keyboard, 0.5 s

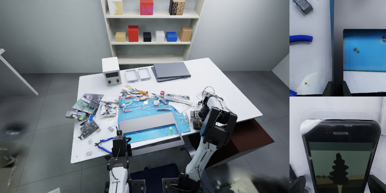R 385 791 422, 0 100 0, 99 0 -17, 91. L -120 786 241, -12 83 54, 98 0 21, 16. Camera 806, 1 78 63, 100 -2 0

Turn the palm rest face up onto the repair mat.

R> f4 w1 L> z20
